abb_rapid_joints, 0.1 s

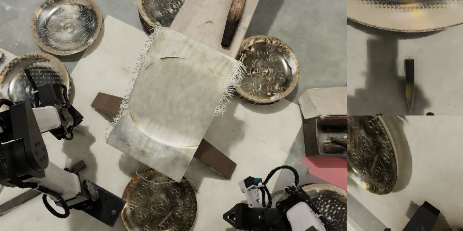R joints -22 108 41 -56 -20 -44, 141 -193 135, -34 51 -79, 17 -79 -59, 22. L joints 47 104 30 -5 -9 -27, 157 405 82, 2 25 -97, 97 -26 -5, 35. Camera 155 2 1039, 20 10 -98, 47 -88 0
T_ROB_R: MoveAbsJ [-22.0,108.0,41.1,-55.7,-20.4,-44.3], vmax, fine, tool0;
T_ROB_R: g_MoveTo 21.7;
T_ROB_L: MoveAbsJ [46.5,104.2,30.1,-4.5,-9.1,-27.3], vmax, fine, tool0;
T_ROB_L: g_MoveTo 35.1;

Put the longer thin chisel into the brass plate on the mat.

T_ROB_R: g_MoveTo 22.4;
T_ROB_L: MoveAbsJ [47.4,107.6,28.6,1.5,-6.4,-26.4], vmax, fine, tool0;
T_ROB_L: g_MoveTo 35.8;
